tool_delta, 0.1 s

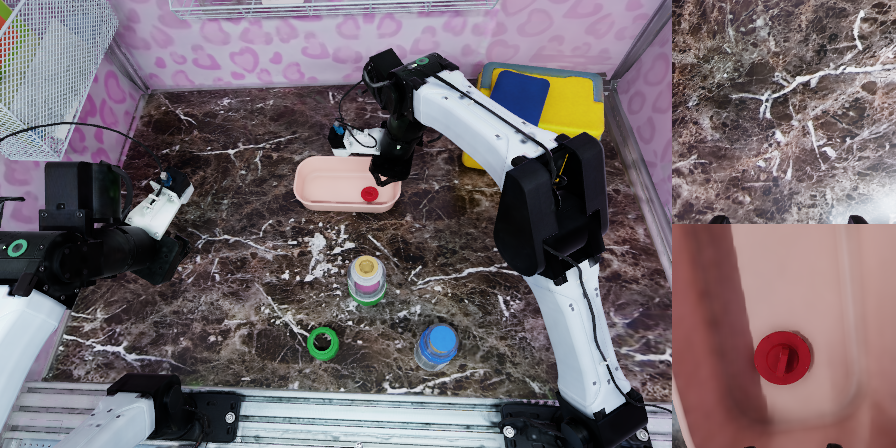R 39 621 426, -21 98 5, 24 0 97, 28. L -301 525 252, 1 88 48, 87 23 -44, 51. Camera 699, -7 88 46, 100 8 0

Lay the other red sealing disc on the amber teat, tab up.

R504494501503503499499 L500500500500500500501
